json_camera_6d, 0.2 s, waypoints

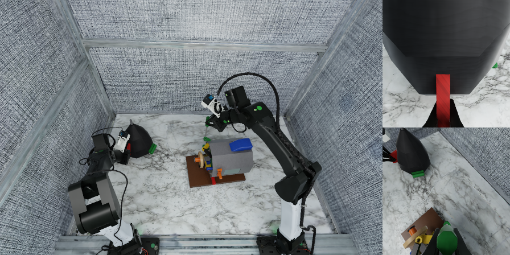R 77 -26 804, -60 12 79, 57 -63 53, 17. L -318 129 921, 17 2 99, 96 21 -17, 11. Camera 900, 3 -63 -78
{"right": {"position": [0.077, -0.026, 0.804], "rotation": [-0.563, -0.765, -0.313, 0.567, -0.633, 0.527], "gripper": 0.017}, "left": {"position": [-0.318, 0.129, 0.921], "rotation": [0.207, -0.978, -0.014, 0.964, 0.206, -0.169], "gripper": 0.011}}

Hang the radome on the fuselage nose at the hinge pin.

{"right": {"position": [0.077, -0.026, 0.804], "rotation": [-0.564, -0.764, -0.313, 0.566, -0.633, 0.528], "gripper": 0.005}, "left": {"position": [-0.290, 0.142, 0.893], "rotation": [0.374, -0.923, -0.091, 0.866, 0.382, -0.321], "gripper": 0.000}}
